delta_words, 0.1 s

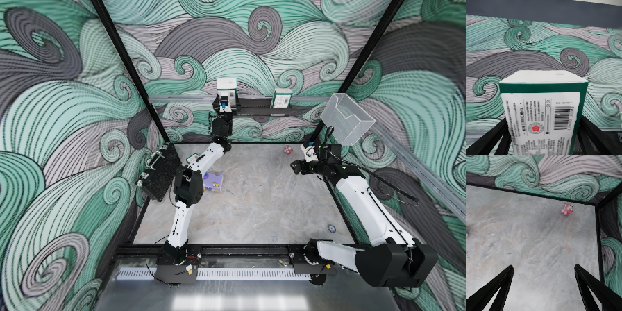R 347 564 423, -14 72 68, 98 -1 20, 93. L -24 310 642, 4 -61 79, 100 -3 -8, 83. Camera 802, 0 76 65, 100 0 0

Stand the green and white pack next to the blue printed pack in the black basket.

R right 0 tipaway 0 open 1 L right 6 down 9 away 26 tipnear 2 cw 1 tipleft 2 close 40
